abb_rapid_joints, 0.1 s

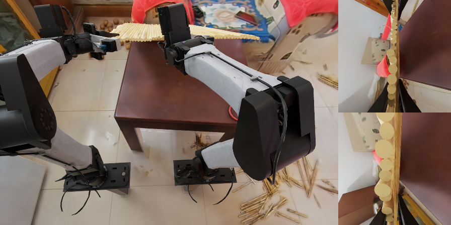R joints 22 76 56 -10 24 101, 401 -92 230, 88 -8 -47, -47 0 -88, 18. L joints 10 87 58 -3 58 97, 409 109 226, 59 -75 -29, -45 -2 -89, 17. Camera -113 -33 620, 49 -5 -87, -5 -100 3
T_ROB_R: MoveAbsJ [22.1,76.5,56.2,-10.5,23.8,100.7], vmax, fine, tool0;
T_ROB_R: g_MoveTo 18.1;
T_ROB_L: MoveAbsJ [9.9,87.3,58.2,-3.3,57.6,96.6], vmax, fine, tool0;
T_ROB_L: g_MoveTo 17.0;

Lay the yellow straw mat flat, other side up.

T_ROB_R: MoveAbsJ [22.2,76.0,56.2,-12.4,25.4,100.2], vmax, fine, tool0;
T_ROB_R: g_MoveTo 0.0;
T_ROB_L: MoveAbsJ [9.9,88.2,57.7,-4.6,62.4,96.7], vmax, fine, tool0;
T_ROB_L: g_MoveTo 0.0;
